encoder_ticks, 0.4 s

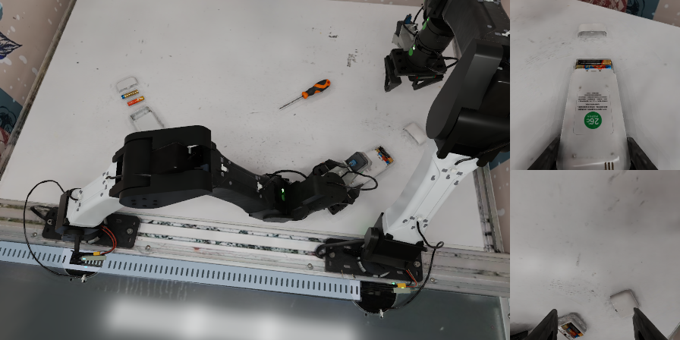R joints -6 115 98 -73 0 -17, 384 -349 94, 0 0 -100, 18 -98 0, 62. L joints -79 135 77 29 -26 -13, 179 -255 13, 57 -69 -44, -78 -63 -1, 54. Camera -114 -67 719, 38 4 -93, 11 -99 0
1974,3358,3168,1219,2048,1854,62,1145,3581,2922,2382,1756,1900,54

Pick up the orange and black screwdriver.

2069,3423,3272,1159,2039,1459,62,1145,3581,2922,2382,1756,1900,44
